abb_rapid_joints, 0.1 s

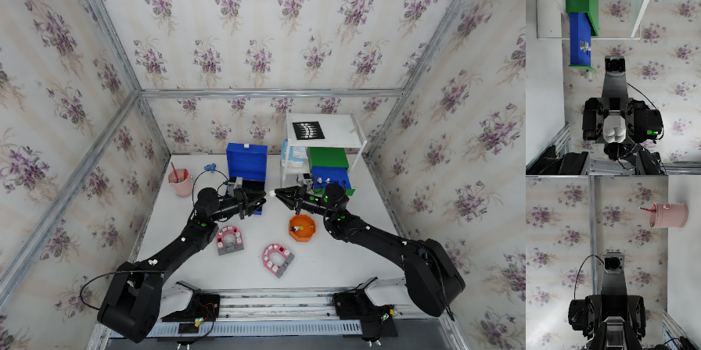R joints 31 80 42 37 -37 91, 299 -3 273, 37 93 -1, -2 -1 -100, 13. L joints -22 72 36 35 48 -91, 282 54 272, 35 -94 -1, 1 0 100, 35. Camera -119 65 882, 63 -2 -77, -1 -100 1
T_ROB_R: MoveAbsJ [30.9,80.1,42.3,37.0,-37.2,90.6], vmax, fine, tool0;
T_ROB_R: g_MoveTo 12.7;
T_ROB_L: MoveAbsJ [-21.9,71.7,35.7,35.2,47.8,-91.0], vmax, fine, tool0;
T_ROB_L: g_MoveTo 35.5;

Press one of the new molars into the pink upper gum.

T_ROB_R: MoveAbsJ [30.9,80.1,42.3,37.0,-37.2,90.5], vmax, fine, tool0;
T_ROB_R: g_MoveTo 7.3;
T_ROB_L: MoveAbsJ [-21.9,71.7,35.7,35.3,47.8,-91.1], vmax, fine, tool0;
T_ROB_L: g_MoveTo 36.2;
